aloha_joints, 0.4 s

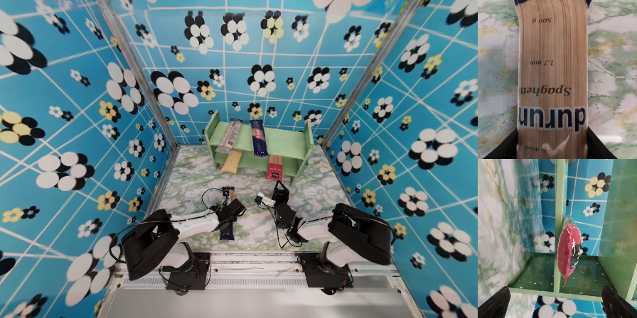R joints 54 95 19 65 57 -81, 304 -126 130, 99 -6 -12, 12 -1 99, 92. L joints -51 84 33 -19 -24 -49, 223 136 19, 50 1 -87, 3 -100 0, 56. Camera -45 66 794, 64 1 -77, 0 -100 -1
[-0.884, 1.463, 0.580, -0.332, -0.411, -0.847, 0.60, 0.940, 1.653, 0.339, 1.130, 0.987, -1.414, 0.99]

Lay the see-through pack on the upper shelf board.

[-0.888, 1.359, 0.676, -0.535, -0.405, -0.836, 0.40, 0.909, 1.577, 0.273, 1.157, 0.857, -1.463, 1.00]
